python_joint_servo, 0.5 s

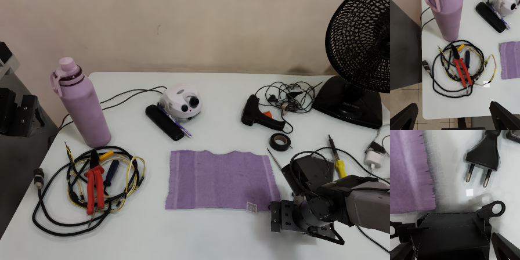R joints 24 84 39 -33 7 29, 241 -219 17, 22 -3 -97, -9 -100 0, 92. L joints 13 76 99 -84 8 11, 272 352 318, 48 -1 -87, 0 -100 1, 92. Camera -20 18 637, 68 3 -74, 5 -100 0
right.servo_j([0.415, 1.474, 0.688, -0.571, 0.127, 0.500])
right.gripper.move(0.092)
left.servo_j([0.222, 1.319, 1.721, -1.471, 0.134, 0.194])
left.gripper.move(0.092)

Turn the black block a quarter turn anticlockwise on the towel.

right.servo_j([0.415, 1.474, 0.688, -0.564, 0.139, 0.509])
right.gripper.move(0.088)
